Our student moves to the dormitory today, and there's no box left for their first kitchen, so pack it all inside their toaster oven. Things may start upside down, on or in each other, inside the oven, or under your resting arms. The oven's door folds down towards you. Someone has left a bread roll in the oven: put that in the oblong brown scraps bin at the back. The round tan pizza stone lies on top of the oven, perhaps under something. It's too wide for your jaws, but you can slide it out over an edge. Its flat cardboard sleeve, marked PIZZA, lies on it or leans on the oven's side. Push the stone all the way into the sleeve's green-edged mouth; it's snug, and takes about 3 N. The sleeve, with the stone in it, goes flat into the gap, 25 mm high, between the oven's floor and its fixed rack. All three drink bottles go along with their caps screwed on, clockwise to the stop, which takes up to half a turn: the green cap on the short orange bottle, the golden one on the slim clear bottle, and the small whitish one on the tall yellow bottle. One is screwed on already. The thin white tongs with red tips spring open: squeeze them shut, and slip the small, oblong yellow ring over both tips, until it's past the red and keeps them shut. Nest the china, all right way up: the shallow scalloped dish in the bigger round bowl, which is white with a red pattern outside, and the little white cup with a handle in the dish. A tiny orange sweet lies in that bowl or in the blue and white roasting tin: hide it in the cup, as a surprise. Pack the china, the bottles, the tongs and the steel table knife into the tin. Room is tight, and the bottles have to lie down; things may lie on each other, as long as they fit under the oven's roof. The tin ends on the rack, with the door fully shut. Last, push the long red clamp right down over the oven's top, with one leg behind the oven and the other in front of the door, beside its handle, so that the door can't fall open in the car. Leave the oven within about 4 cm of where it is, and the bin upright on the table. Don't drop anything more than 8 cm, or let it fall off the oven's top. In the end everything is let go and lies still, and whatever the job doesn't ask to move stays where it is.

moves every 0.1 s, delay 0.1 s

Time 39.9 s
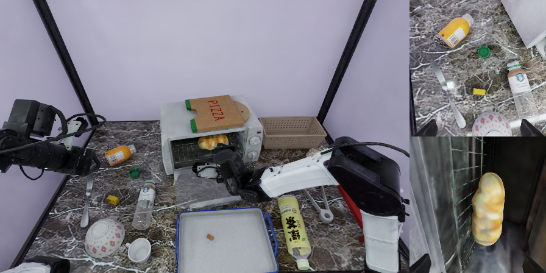C541 R511643388482534592496406534085 L415614352513581557598497481079

R493512519499498498500
R493511518499498498500
R493509514499498498500
R494509511499498497500
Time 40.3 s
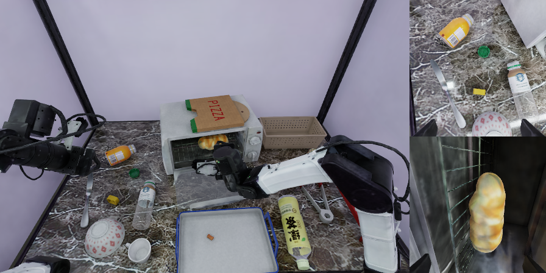C541 R511644392482534592496406534085 L415614352513581557598497481079

R495508509499498497500
R495509509499498497500
R496510509499498497500
R496510509499498497500
